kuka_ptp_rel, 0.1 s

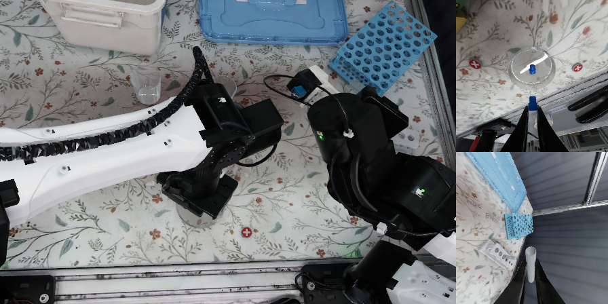R joints 41 51 37 -30 60 -36, 262 -269 217, 84 -40 -37, 22 -37 90, 12. L joints -64 115 90 -74 9 -29, 131 -15 83, -19 5 -98, -56 -83 7, 12. Camera -1 3 694, 34 -12 -93, -4 -99 11

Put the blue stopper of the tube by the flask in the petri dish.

R: PTP_REL {A1 -0.16, A2 0.08, A3 -0.04, A4 0.04, A5 -0.20, A6 -0.08}
R: GRIP(0.0)
L: PTP_REL {A1 0.10, A2 0.41, A3 -0.46, A4 0.81, A5 0.02, A6 0.21}
L: GRIP(0.0)
